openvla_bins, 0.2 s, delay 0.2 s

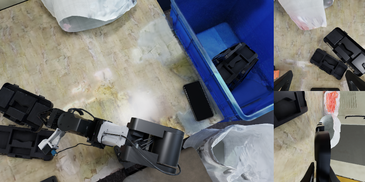R -329 87 729, -92 -18 33, -26 -35 -90, 21. L -537 96 543, -20 -17 97, 90 -41 11, 95. Camera 858, 0 -26 -96

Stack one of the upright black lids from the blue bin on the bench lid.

124 151 127 128 123 112 0 128 128 128 128 128 128 255
